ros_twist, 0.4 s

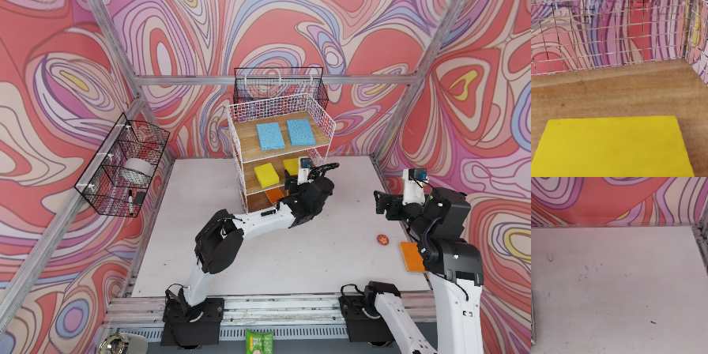R 236 -320 355, 91 -3 -42, -3 -100 0, 91. L 404 -66 269, 98 14 -15, 14 -99 -2, 79. Camera -132 57 884, 64 -1 -77, -1 -100 0

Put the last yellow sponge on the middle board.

right_twist: {linear: {x: -0.016, y: -0.028, z: -0.044}, angular: {x: 0.03, y: 0.09, z: -0.13}}
right_gripper: {position: 0.091}
left_twist: {linear: {x: -0.043, y: -0.003, z: 0.031}, angular: {x: -0.12, y: -0.05, z: 0.04}}
left_gripper: {position: 0.080}
